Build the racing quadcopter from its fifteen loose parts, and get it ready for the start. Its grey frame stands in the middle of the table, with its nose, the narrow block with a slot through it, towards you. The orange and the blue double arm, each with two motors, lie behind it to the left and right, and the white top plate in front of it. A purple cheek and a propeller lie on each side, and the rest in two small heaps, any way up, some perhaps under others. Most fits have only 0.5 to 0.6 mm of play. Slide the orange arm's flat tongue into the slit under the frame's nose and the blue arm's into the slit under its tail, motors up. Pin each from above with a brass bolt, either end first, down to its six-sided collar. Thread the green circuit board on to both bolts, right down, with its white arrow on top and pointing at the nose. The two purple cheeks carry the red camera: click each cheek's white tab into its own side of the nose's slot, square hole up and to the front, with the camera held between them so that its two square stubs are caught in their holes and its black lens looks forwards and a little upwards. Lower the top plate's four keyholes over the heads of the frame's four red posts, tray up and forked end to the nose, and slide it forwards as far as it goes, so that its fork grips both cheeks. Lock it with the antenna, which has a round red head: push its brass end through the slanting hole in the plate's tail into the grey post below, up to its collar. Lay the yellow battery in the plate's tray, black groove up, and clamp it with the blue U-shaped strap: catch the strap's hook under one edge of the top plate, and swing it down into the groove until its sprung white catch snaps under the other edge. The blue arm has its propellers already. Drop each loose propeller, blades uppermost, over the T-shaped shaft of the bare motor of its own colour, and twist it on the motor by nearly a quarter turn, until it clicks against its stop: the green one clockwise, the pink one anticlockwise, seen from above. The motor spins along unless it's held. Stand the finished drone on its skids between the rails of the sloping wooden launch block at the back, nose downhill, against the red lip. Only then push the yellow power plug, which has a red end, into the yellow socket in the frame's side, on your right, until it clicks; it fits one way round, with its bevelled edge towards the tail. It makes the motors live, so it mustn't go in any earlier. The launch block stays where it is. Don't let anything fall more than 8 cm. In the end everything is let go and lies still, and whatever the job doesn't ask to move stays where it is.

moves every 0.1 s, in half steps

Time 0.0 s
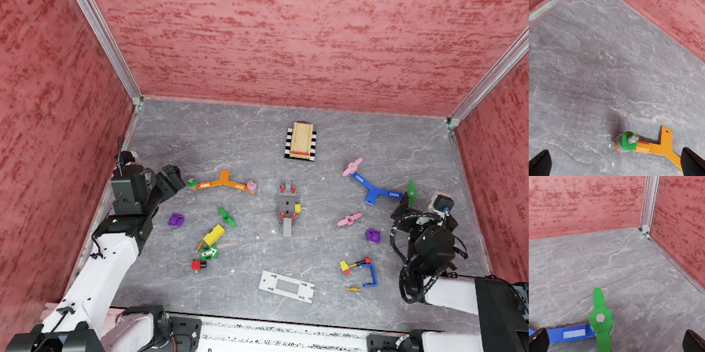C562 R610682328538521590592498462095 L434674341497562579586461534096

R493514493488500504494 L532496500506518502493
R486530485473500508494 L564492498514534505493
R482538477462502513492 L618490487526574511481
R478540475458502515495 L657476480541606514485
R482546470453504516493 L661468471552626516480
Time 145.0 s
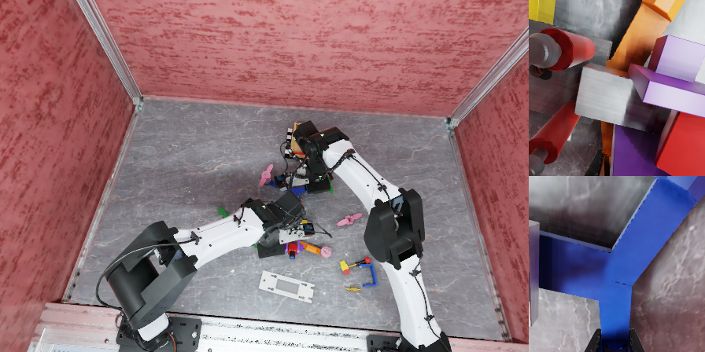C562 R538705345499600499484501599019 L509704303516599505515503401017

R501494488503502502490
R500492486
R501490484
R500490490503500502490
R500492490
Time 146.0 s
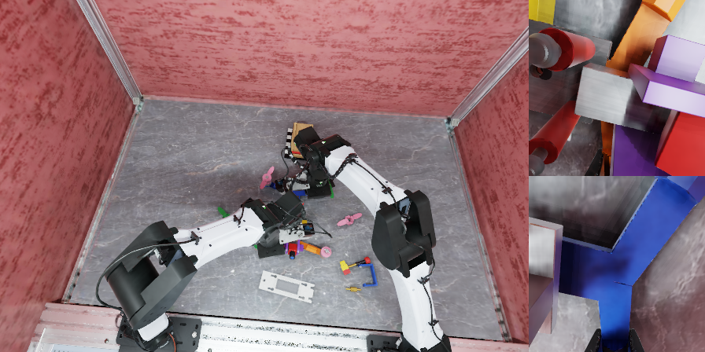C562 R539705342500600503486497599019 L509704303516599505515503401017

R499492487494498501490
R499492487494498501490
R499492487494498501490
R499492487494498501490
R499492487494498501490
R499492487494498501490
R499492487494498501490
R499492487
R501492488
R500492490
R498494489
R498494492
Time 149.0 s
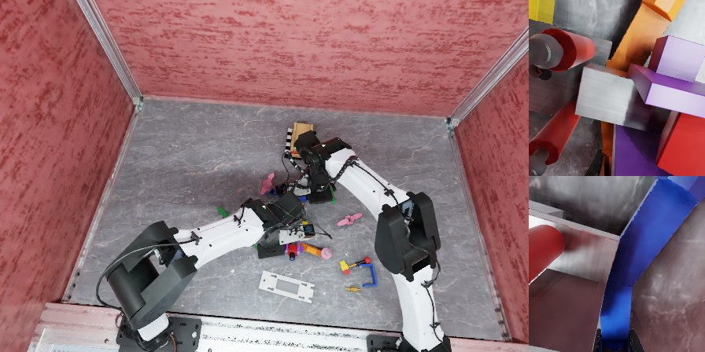C562 R539705337499600498485502599019 L509704303516599504514502401017

R501496496504504498490
R500496493504504498490
R501496496504504498490
R501496498504504498490
R500496500
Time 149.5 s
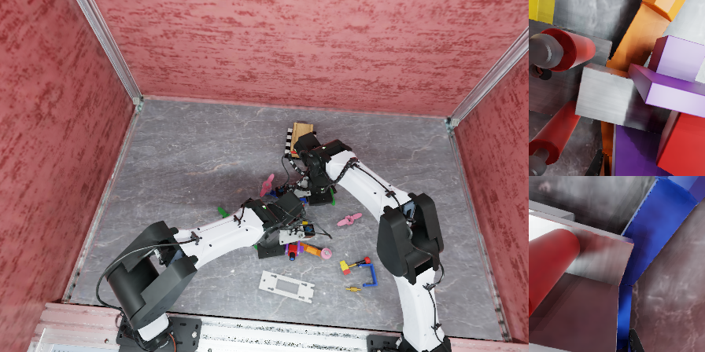C562 R539705336499600499485501599019 L509704303516599504514502401017

R502496501
R502496501
R502496501
R501496503
R501496503
R501496503
R502498504
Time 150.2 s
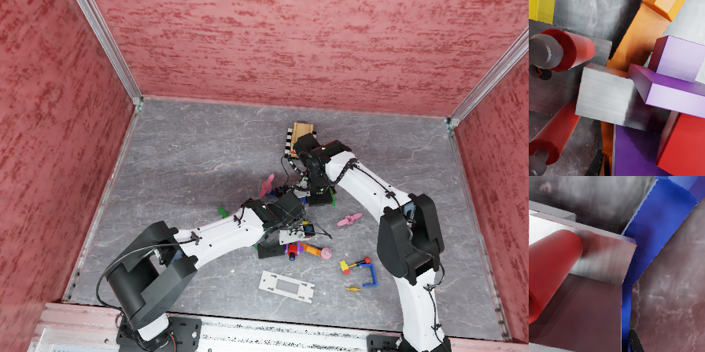C562 R539704336500600499486501599019 L509704303516599504514502401017

R501498503
hold
R501498503
R498498499
R496498495
R496498492
R494500488501500503490
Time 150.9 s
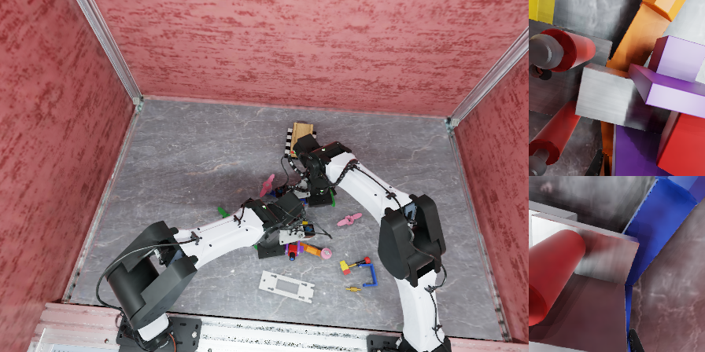C562 R539704335501600500487500599019 L509704303516599504514502401017

R491500484
R491500484
R493500483498498506490
R494500481
R493500485
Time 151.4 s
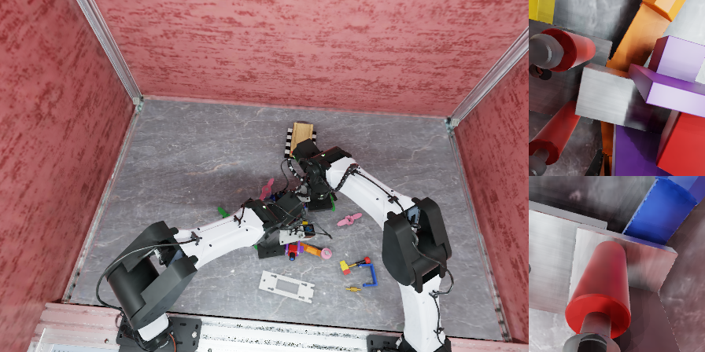C562 R539704331500600501487500599019 L509704303516599504514502401017

R494500491497498505490 L501500506
R496500492 L500498510503498499490
R495500489495498504490 L500498510504498498490
R496502485493498503490 L503498514504498498490
R495502482493498503490 L503498514504496498490
